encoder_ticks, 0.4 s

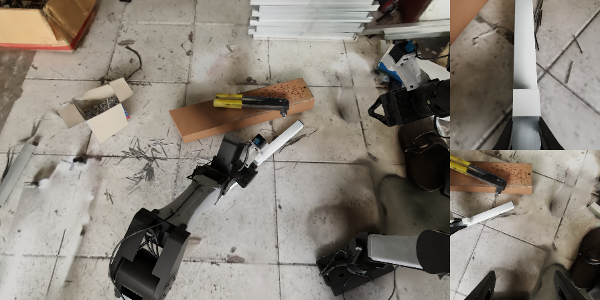R joints -29 81 102 -86 -14 -26, 271 -403 309, 47 1 -88, 0 -100 -2, 64. L joints -47 129 86 -6 16 15, 350 -144 26, 23 -65 -72, -93 -36 2, 24. Camera 70 47 814, 41 -15 -90, -35 -94 0
1721,2971,3210,1066,1892,1758,64,1512,3518,3032,1979,2229,2221,24

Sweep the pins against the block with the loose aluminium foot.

1721,2971,3210,1066,1892,1758,64,1515,3517,3029,1989,2229,2228,0
